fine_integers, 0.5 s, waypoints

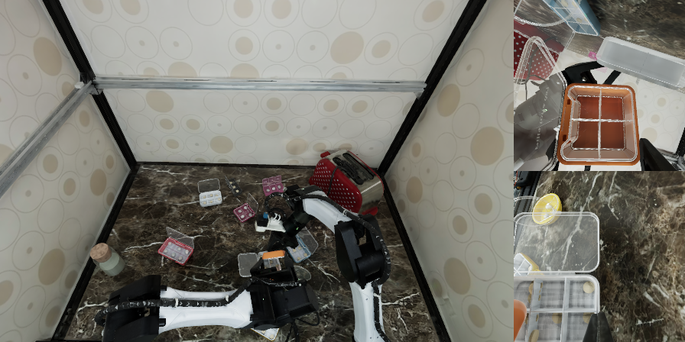R 306 -55 81, -37 61 -70, 92 16 -35, 3. L 230 -60 168, 91 -5 -41, -9 94 -32, 70. Camera -89 -8 900, 67 0 -74, 2 -100 1
30593,-5510,8051,-16448,-16991,-2453,253,23022,-5999,16776,-3040,19824,-2633,7009

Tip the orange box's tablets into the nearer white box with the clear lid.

30590,-5510,8026,-16448,-16979,-2436,0,23256,-5240,15681,-2894,19560,-1996,6521
